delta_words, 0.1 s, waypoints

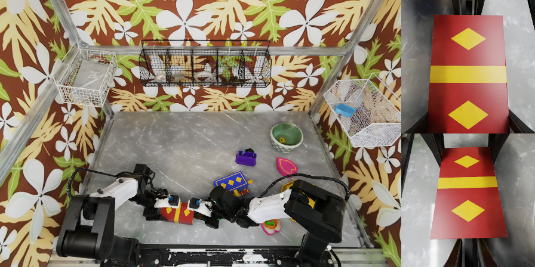R -15 865 278, -75 66 11, 14 0 99, 16. L -135 861 294, 55 83 -8, -14 -1 -99, 73. Camera 888, 0 78 63, 100 0 0

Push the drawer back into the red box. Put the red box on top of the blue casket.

R left 3 down 3 away 1 tipaway 0 open 14 L right 0 tipaway 0 close 10
